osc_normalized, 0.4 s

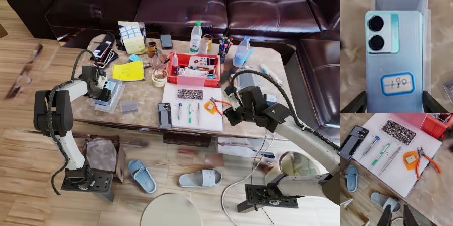R 289 -187 207, 53 36 -77, 57 -82 0, 17. L 434 424 64, 44 -3 -90, -15 -99 -4, 72. Camera -198 31 944, 53 3 -85, 7 -100 1

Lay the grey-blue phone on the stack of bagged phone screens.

[0.000, 0.000, 0.000, 0.000, 0.000, 0.000, 0.65, -0.001, -0.002, -0.059, -0.002, 0.005, -0.004, -0.30]
